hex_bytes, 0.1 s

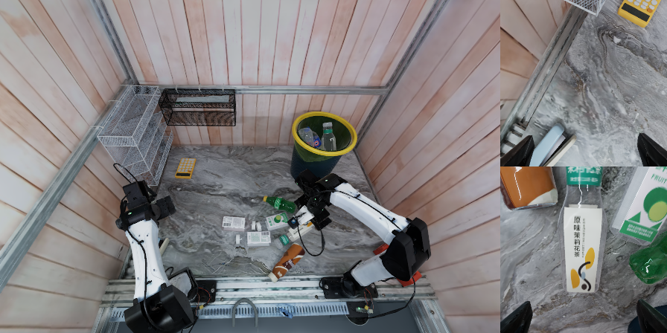R 244 765 343, 0 100 1, -55 -1 83, 89. L -349 714 344, -24 85 48, 88 -2 47, 90. Camera 895, 1 78 62, 100 -1 0

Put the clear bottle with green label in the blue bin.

7FD7FE804800800800013800800800800800800000
